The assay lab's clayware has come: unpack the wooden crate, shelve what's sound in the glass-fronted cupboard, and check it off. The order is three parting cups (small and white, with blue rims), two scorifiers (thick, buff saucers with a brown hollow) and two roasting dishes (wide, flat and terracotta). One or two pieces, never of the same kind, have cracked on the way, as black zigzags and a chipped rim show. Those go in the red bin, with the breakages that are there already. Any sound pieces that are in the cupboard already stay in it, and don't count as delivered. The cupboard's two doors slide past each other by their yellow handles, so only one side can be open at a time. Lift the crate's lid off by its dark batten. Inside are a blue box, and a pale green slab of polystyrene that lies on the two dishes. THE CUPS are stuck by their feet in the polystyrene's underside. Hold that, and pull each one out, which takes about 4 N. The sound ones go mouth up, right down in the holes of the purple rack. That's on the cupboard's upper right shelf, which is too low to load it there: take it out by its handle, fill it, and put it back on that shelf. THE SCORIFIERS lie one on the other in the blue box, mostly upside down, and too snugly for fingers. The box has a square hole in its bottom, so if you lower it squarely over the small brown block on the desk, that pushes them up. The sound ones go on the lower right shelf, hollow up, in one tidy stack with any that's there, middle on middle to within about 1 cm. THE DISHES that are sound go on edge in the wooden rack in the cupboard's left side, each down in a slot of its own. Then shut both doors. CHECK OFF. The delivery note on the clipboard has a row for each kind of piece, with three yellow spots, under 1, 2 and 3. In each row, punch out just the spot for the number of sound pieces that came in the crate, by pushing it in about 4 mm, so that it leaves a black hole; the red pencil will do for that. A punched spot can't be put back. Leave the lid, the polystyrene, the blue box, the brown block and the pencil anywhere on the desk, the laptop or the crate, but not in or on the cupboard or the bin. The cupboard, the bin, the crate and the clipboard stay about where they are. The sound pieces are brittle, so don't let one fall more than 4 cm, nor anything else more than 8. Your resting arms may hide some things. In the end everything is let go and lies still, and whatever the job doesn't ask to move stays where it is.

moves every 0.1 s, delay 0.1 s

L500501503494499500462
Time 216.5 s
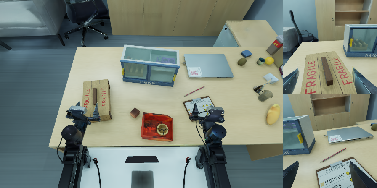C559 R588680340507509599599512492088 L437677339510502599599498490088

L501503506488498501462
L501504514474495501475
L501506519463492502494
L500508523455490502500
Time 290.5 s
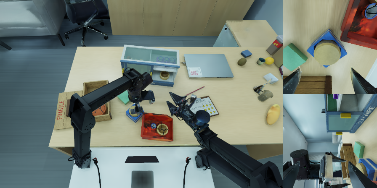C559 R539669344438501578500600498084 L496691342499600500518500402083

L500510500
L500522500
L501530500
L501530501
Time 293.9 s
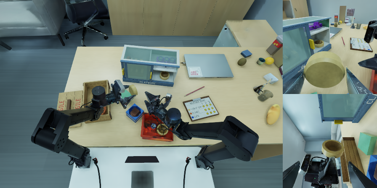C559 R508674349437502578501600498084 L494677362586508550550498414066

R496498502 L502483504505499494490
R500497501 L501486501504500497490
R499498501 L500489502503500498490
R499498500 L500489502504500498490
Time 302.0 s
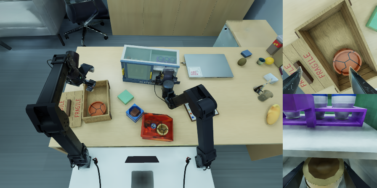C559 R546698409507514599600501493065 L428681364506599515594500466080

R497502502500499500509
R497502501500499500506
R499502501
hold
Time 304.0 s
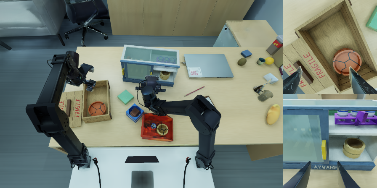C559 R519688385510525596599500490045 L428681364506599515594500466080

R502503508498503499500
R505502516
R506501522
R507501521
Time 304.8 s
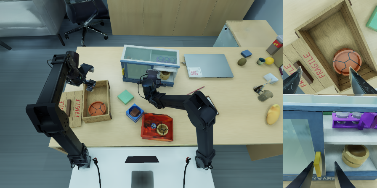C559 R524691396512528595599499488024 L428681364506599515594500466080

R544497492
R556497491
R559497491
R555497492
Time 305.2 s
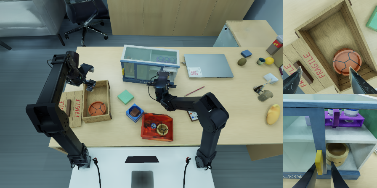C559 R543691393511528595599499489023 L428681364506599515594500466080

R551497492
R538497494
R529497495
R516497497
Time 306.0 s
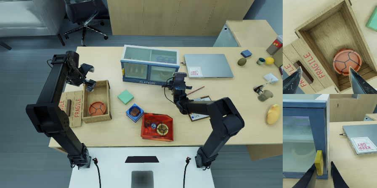C559 R559691392509528595600500490023 L428681364506599515594500466080

R503497493501503500500
R499497485501503499500
R495498478501503499500
R482498478501503500521
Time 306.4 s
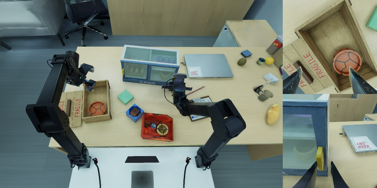C559 R558690387511528595599498489023 L428681364506599515594500466080

R468497481501502501521
R448496492500501501513
R438496502
R430499508
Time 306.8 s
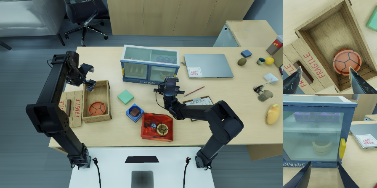C559 R539688383510526596599500490044 L428681364506599515594500466080

R431502509
R430501509
R431500509
R430500509
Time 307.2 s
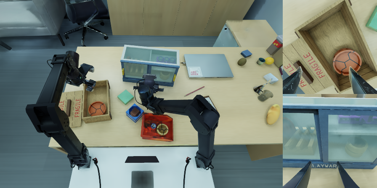C559 R510688387510527596599500489044 L428681364506599515594500466080

R430500509
R435501508
R439501507
R458501505499502498500
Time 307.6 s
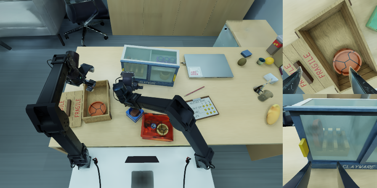C559 R482687391510527596599500489044 L428681364506599515594500466080

R474502502499502498500
R491500501500503498500
hold
R503499499
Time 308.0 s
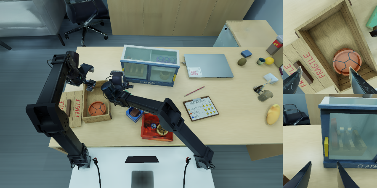C559 R475688391512527595599498488044 L428681364506599515594500466080

R502498499
R502498499
R501498499
hold
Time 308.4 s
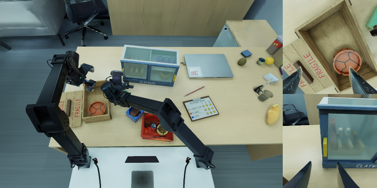C559 R476688391513527595599498487044 L428681364506599515594500466080

hold
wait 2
R501501504
R501502509
R503505518
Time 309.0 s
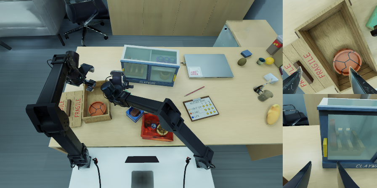C559 R475688392513527596599499487044 L428681364506599515594500466080

R504507525
R505505525
R507503523
R512501514500498501479
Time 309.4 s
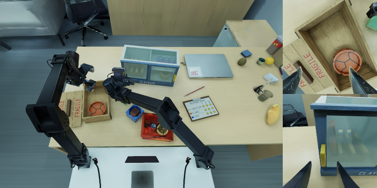C559 R478689401515527595599498485044 L428681364506599515594500466080

R514501506500497501479
R527499499500498501487
R540494496
R552494495
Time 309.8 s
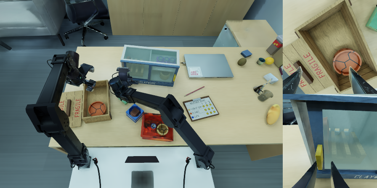C559 R487692400512529595599497488023 L428681364506599515594500466080

R558494495
R555494495
R551494496
R538494497
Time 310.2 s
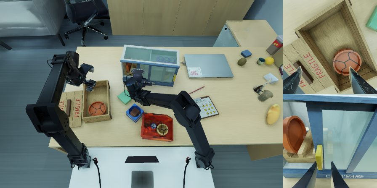C559 R507692398512529595599498488023 L428681364506599515594500466080

R528494498
R516495499
R510495500
R505496499
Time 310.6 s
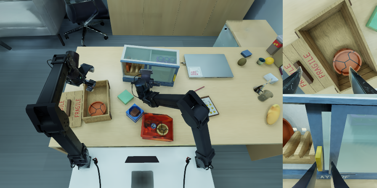C559 R514691397512528595599498488023 L428681364506599515594500466080

R502496497
R499496491
R498496485
R497496480
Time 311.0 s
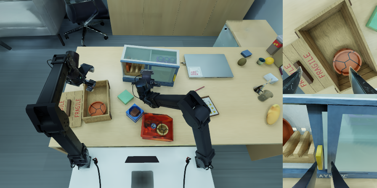C559 R515691394513528595599498487023 L428681364506599515594500466080

R496497478
R497498482
R498498486
R500498493
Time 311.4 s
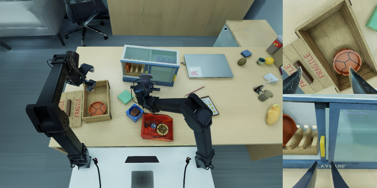C559 R513691388513527595599498487023 L428681364506599515594500466080

R501498497
hold
hold
hold
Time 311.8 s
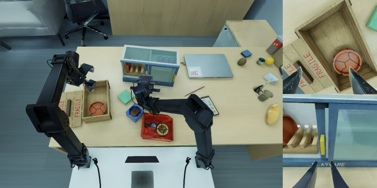C559 R513690387513527595599498487023 L428681364506599515594500466080

hold
hold
L502504497499504501460
L504508494498508502460
L507518486495517504460
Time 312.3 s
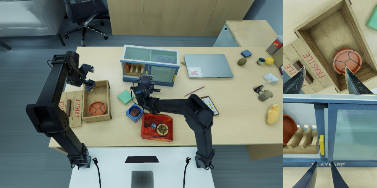C559 R514690387513527595599498487023 L428682363506599513593500463048

L509524480494525506479
L510527477493530506491
L510527478494531506500
L507520484496525505500
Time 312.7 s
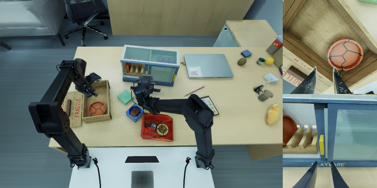C559 R514690387513527595599498487023 L433693355502600502576499435027

L505513489497518504500
L502505496500509502500
L500502498500504501500
hold
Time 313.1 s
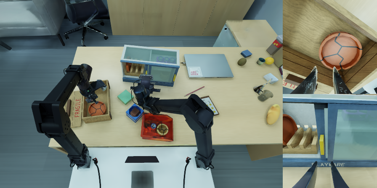C559 R514690387513527595599499487023 L434696353500600499566499424027

hold
hold
L500502501500505501500
L502504503500509500500
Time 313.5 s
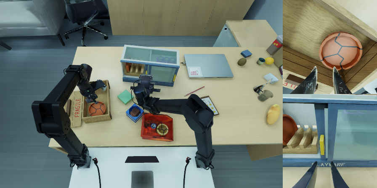C559 R514690387513527595599499487023 L434696353500600499564500423027

L505511507500520500500
L507517511500528500500
L507523511500530500500
L506526511500528500500
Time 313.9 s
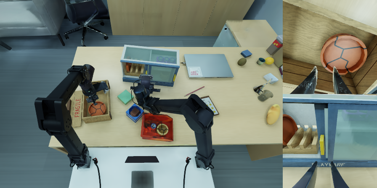C559 R514690387513527595599499487023 L436701356499600499540500408027

L504525507500519500500
L502522504500511500500
L500515502500504500500
L500509501
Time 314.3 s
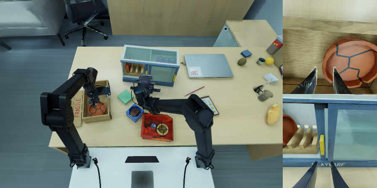C559 R514690387513527595599499487023 L437709358499600499524499403027

L500505500500500500473
L500503500500500500473
L500502499500500500486
L500502499499500500493
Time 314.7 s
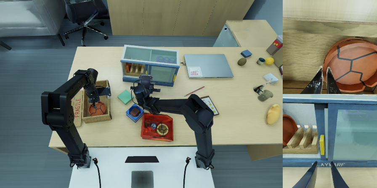C559 R514690387513527595599499487023 L437710358500600500524500403007

L500502499499500500494
L500502499499500500494
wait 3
L500498499
L500495499
L500480499
L500465500
L503454498499497496494
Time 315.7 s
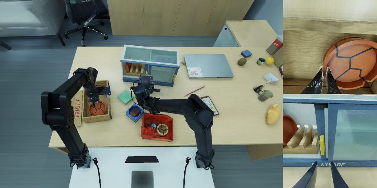C559 R514690387513527595599499487023 L437705358499600499523499403006

L505450493497494493494
L512464484490486484494
L517477478486480477494
L522491474482474470494
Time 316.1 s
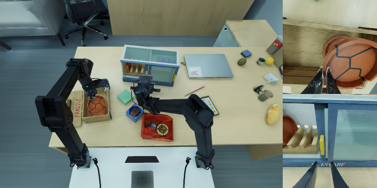C559 R514690387513527595599499487023 L440692355516598492535487407006

L526496475480472467495
L527498475480470465495
L529497476480470464495
L534491484482472467495
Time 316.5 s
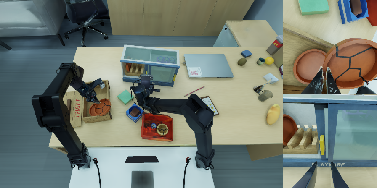C559 R514690387513527595599499487023 L448693345558580483552448432006

L539485492485474469495
R501497493500498500517 L549477504489478475495
R501494487501497501517 L557471513491482479495
R501485471502493502511 L564465520492485481495
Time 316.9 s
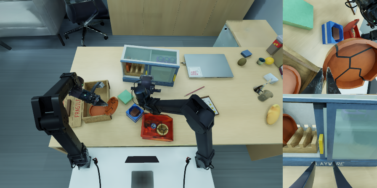C559 R515689385511527596599499489038 L464689345582557492548425455006

R501479459503490503500 L566463522491486482495
R501471449504487504500 L564463524491486483495
R501469444504486504500 L562463525491486482495
R494466444504484504500 L550470526489482478495
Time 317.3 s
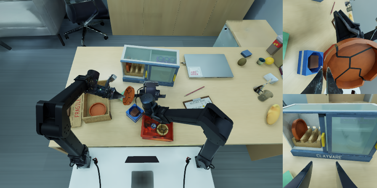C559 R516679366495523597600505504040 L487680353591542502540413471006

R488465447504482504500 L539474526487480474495
R472463452504478506500 L523484529486476474494
R477468461503482503500 L512485527487475471494
R482480474502487500500 L504486521491481476494
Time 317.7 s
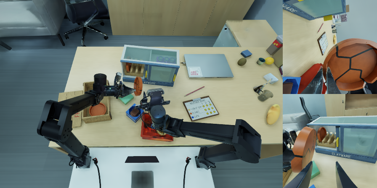C559 R511664348472516595596513526040 L497679362596515524516401497006

R487488482501490499500 L502483515495487482494
R493497491500495498500 L501483508500493489494
R497501496 L500488503502497495494
R498504500 L500490502503499498494
